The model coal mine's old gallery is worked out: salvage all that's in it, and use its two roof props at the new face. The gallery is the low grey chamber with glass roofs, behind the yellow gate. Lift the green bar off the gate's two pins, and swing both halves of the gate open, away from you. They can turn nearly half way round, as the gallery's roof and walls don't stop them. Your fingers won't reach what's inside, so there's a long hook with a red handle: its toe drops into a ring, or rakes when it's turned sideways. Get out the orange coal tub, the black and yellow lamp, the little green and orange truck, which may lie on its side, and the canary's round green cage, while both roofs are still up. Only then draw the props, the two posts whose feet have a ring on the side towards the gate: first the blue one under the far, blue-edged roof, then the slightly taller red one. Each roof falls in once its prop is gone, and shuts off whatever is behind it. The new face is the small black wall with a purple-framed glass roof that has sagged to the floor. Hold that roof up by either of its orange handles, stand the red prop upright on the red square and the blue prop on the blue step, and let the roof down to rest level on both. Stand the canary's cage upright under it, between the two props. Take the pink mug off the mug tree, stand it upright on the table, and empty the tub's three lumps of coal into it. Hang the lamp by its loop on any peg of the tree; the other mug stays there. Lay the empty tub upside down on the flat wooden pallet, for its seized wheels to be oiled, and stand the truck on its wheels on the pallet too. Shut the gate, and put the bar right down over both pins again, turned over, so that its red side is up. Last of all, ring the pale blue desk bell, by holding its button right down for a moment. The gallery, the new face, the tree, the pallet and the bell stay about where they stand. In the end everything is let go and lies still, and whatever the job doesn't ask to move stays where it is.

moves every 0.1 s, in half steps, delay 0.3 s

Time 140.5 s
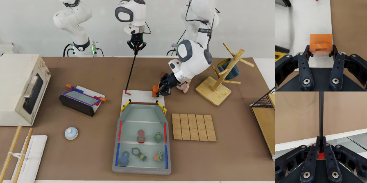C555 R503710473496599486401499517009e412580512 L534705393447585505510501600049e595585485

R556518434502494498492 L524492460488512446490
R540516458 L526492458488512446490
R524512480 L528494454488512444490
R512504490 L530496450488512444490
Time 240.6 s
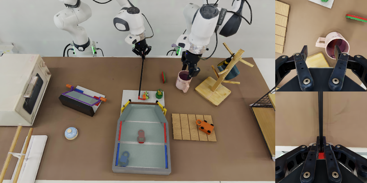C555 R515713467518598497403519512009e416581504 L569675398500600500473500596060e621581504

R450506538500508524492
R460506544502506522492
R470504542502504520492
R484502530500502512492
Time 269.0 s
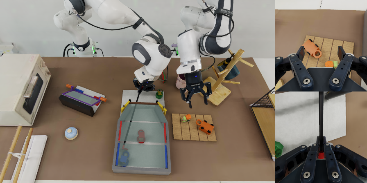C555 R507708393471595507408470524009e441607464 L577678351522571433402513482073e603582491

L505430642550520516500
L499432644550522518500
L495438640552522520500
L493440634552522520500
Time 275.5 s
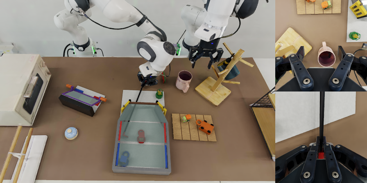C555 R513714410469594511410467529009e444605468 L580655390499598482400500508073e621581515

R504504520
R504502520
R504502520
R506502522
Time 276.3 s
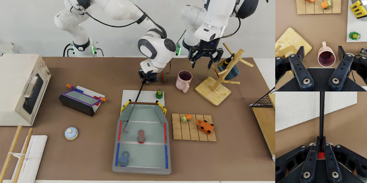C555 R514714416469594512411467530009e444604470 L580655390499598482400500508073e621581515

R498502504
R498502504
hold
hold
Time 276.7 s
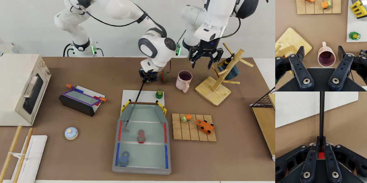C555 R515715417469594511410467530009e443603471 L580655390499598482400500508073e621581515

hold
hold
hold
hold
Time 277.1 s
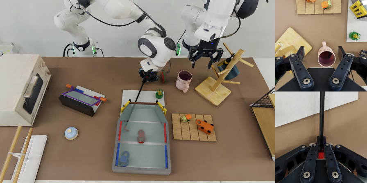C555 R515715417470595511410468530009e443603471 L580655390499598482400500508073e621581515

R496500498
R498500496
hold
hold
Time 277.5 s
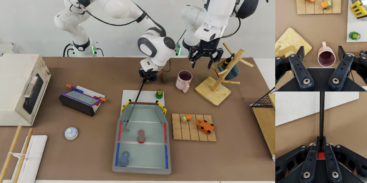C555 R514715417470595510410468530009e443603471 L580655390499598482400500508073e621581515

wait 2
R500496488502500498492
R500492478502500496492
R498488462504496492492
R498482450506494490492
R496480442506492490492
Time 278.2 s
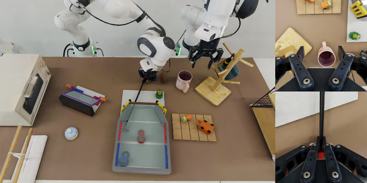C555 R514715416471595510410469531009e443602471 L580655390499598482400500508073e621581515

R494480438506492490492
R492486438506492492492
R490490442506490494492
R486496444506490496492
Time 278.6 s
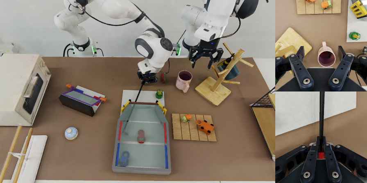C555 R512712410474596511409472529009e441602470 L580655390499598482400500508073e621581515

R484500446506490500492
R486502448506492502492
R488502450506494504492
R492500456506494506492
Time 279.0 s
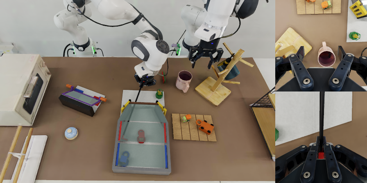C555 R509710403476597511407474526009e440602469 L580655390499598482400500508073e621581515

R496496460506494508492
R500494462506494510492
R500492462506496510492
R498496458504496510492
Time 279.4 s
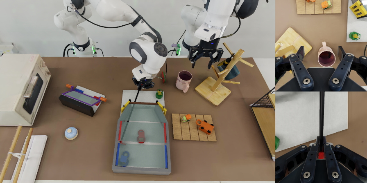C555 R507709398475596511407473525009e440604467 L580655390499598482400500508073e621581515

R496500454504494508492
R494504454504494506492
R492506456502494506492
R492506460502494506492
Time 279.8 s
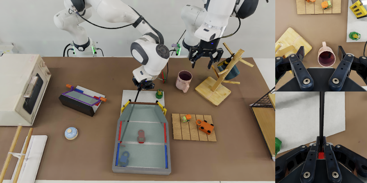C555 R507707394473595513408470525009e442606465 L580655390499598482400500508073e621581515

R492506462502494506492
R490506462502494506492
R490506462502496506492
R490506466502496506492
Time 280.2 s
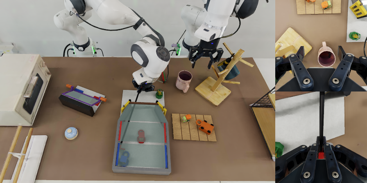C555 R506707391473595513408470525009e442608463 L580655390499598482400500508073e621581515

R492506472504494506492
R494506476504494506492
R494506480502494506492
R494508480502496504492
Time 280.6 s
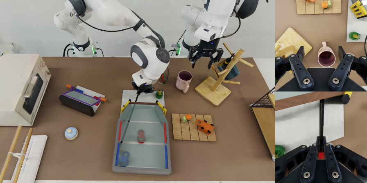C555 R506707389473595513408470525009e443609463 L580655390499598482400500508073e621581515

R494508482502496504492
R494508482502494504492
R494508482502494504492
R494508482502494504492
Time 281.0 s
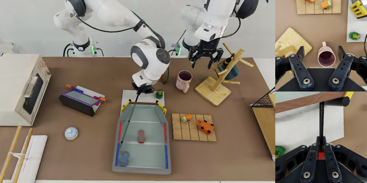C555 R506707389472595513408470525009e443610462 L580655390499598482400500508073e621581515

R494508482502496504492
R494508482502496504492
R494506484502496504492
R496504486502496504492
R496502488502496504492
R496502488500496504492
R496502488
